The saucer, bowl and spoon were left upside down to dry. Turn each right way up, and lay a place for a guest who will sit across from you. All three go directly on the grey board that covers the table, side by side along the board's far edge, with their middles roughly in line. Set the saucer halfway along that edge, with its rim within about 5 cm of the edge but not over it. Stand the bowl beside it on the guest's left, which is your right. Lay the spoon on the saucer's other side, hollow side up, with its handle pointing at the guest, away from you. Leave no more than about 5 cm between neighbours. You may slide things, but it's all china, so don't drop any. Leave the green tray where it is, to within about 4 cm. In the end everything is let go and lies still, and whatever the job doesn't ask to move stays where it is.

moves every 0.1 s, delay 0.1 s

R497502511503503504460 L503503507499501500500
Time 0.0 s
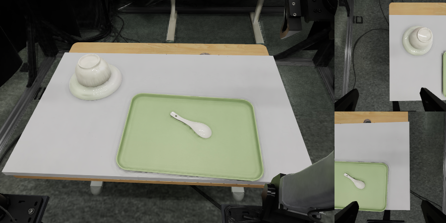C551 R568569351501590544600502494092 L393566363504587549600499493092

R493503521506505508460 L506506514497502500500
R485506541512509517478 L512513527495503500500
R477507558517512525500 L517515537494503500500
R467506572522514534500 L522516544495503500500
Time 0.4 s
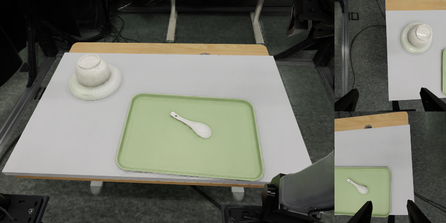C551 R566572358496587549598512487051 L397572368508591541599497488092

R461502580525516541500 L524516548495502500500
R453496579526514547500 L527519548496502501500
R448489576526512552500 L529522547495502501500
R442483565523507555500 L532526542495502502500
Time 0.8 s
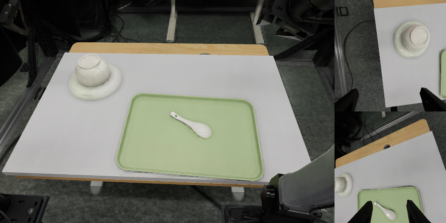C551 R555580378475571566583550477051 L406581382510595531598496481092

R439479554520503557500 L533527540496501502500
R436475536516496558500 L534530535496501503500
R434473521512491558500 L535531533496501503500
R433473501507484557500 L536534530496501504500
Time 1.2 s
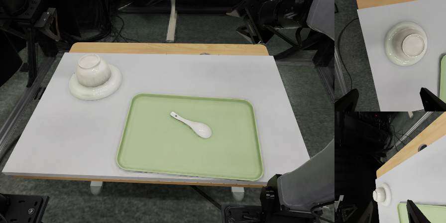C551 R537584389448543574544587480051 L418593392509597522597496476092

R433473485504478555500 L537536528496501504500
R439474470501474548500 L535535523496501504500
R445474460499472542500 L533533520497501504500
R457474459500474533500 L525525515498500503500
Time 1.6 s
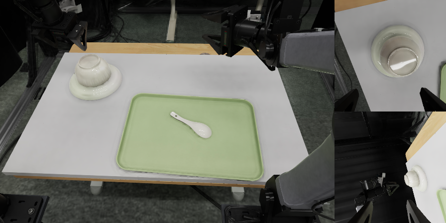C551 R519585384422514562500598479051 L431606399506599515596498471092

R466476461501477525500 L520519512499499503500
R480479472503484516500 L511509509
R488481482504489509500 L505503507501498502500
R494485490504493505500 L501499505
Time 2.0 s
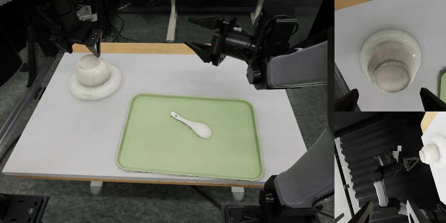C551 R511581376413497549484596476051 L436612401505599513595499470092

R496491493503495502500 L500499504
R496495495502496501500 L500500504
R496497496502497501500 L500500503
R497497496502497501500 L500500503
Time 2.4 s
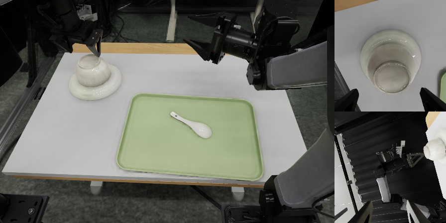C551 R511580375412496547483596476051 L436611401505599513595499470092

R497497496502497501500 L500500503
R497499496502497500500 L500500503
R497499496502497500500 L500500503
R497500497502497500500 L500501502
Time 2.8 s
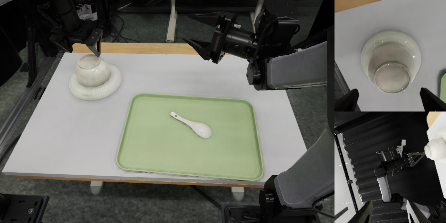C551 R511579375412495547482596477051 L436611402505599514596500471092

R497499497502498500500
R497499497 L501502499
R497499497
R497499497
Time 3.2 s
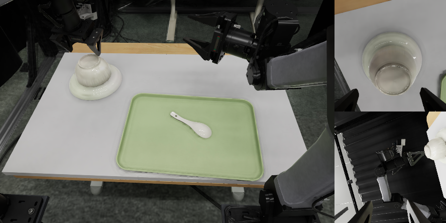C551 R511579375412495547482596477051 L436611402504599514596500472092

R497499497
R497499497
R497499497
R497499497
R498500497
R499501498
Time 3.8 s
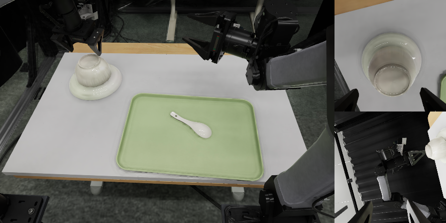C551 R510579375411494546482596478051 L436611402504599514596500472092

R499502498
R500502499
R500502499
R500502499
R500502499 L500504499
R500502499 L501508498
L502515497
L502522495
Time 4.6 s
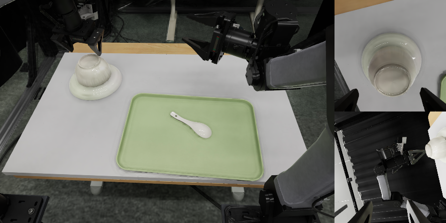C551 R510579374411494545483596478051 L436613402503599514596501472092

L502523496
L502519499
L501513502503501499500
L501508503504501499500
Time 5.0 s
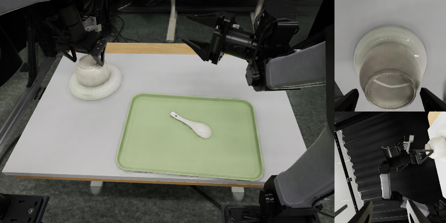C551 R510579374411494545483596478051 L437621400502599510596501472092

L501500503504501499500
L500495501503501499500
L499494500
L499494499
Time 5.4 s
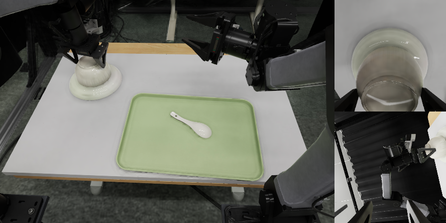C551 R510579374411494545483596478051 L437622401503599512596501471092

L499494499
L499494499
L499494499
L499494499
L499494499
L499494499
L499494500
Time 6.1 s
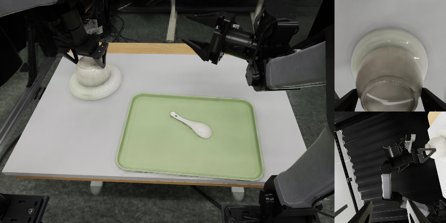C551 R510579374411494545483596478051 L437622401503599512596501471092

L499494500
L499494500
L499494500
L499494500
L499494500
L499494500
L499496500
L500498500
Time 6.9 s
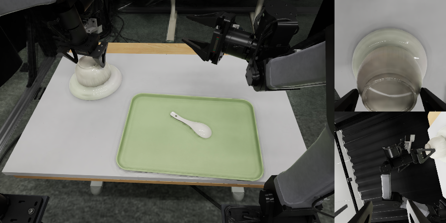C551 R510579374411494545483596478051 L437621401503599513596500471092

hold
hold
hold
L499501501500500500460
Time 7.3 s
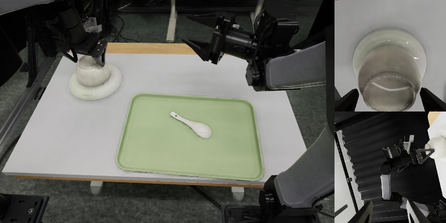C551 R510579374411494545483596478051 L437620400504599513596500471092

L500501501500500500460
L499502500500500500460
L501510499497500500460
L501509500498500500460
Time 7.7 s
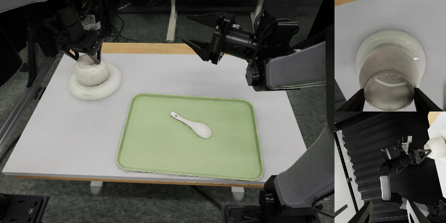C551 R510579374411494545483596478051 L436619400503599515596501471071

L502507502498500499460
L502507502
L502507502
L503507501
L503507502
L503507502
L503507502
L503507502
L503507502
L502507502
L502506502
L502505502
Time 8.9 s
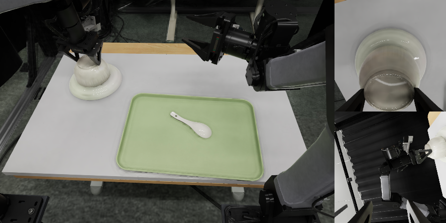C551 R510579374411494545483596478051 L437619400503599515596501471071

L502505501
L501505501
L501505501
L501505501
L502505501
L502505501
L502505501
L501505501
L501505501
L501504501
L500504500
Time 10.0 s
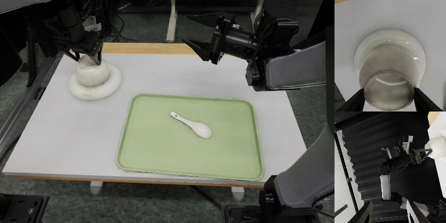C551 R510579374411494545483596478051 L437619401503599514596501471071

L500504500
L500504500
L500504500
L500504500
L500504500
L501500500
L500496500
L500486498
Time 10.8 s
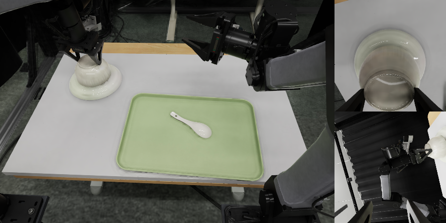C551 R510579374411494545483596478051 L437619401503599514596501471071

L499476495
L501464491500499497490
L502454485500499495490
L508453479498497488490
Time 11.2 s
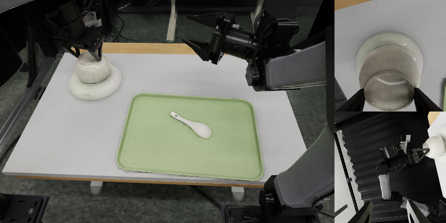C551 R510579374411494545483596478051 L438615402504599514596500471071

L515451473497496481490
R496500500 L523452471497494472490
R493500501 L530449471498491466490
R487500501 L535450471498490461490
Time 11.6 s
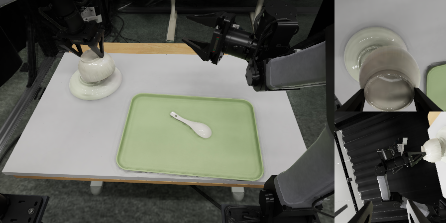C551 R509579374411494545483596478051 L443610395521597506595481475071

R482500502 L541453476499490458490
R481499504 L545456480500490456490
R482499507 L546455483500489455490
R486498508501504500500 L547451485501489454490
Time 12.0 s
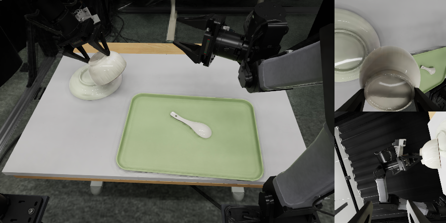C551 R503580372409494541483596476051 L452607387551586503586449488071

R488497509501504500500 L548446488503490453490
R494495509502504499500 L549442488504491452490
R498493509502504499500 L548439489504491451490
R500493509503504499500 L548437488505493452490
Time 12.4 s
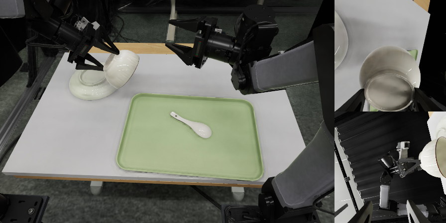C551 R500581373409495542483595475051 L461605382577564509563423505071

R500492509503503499500 L546435489507495454490
R500491508504503499500 L538433492509497460490
R500491507504503499500 L530432494511498465490
R500491507504503499500 L520434496512500473490
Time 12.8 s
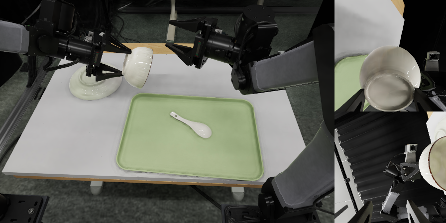C551 R500581373410495543483595474051 L472604380591539515537408516071

R499491507504503500500 L512438495513502480490
R499491507503502500500 L507444494514503485490
R499491507503502500500 L504453491513504489490
R499491507503502500500 L503458490512504491490
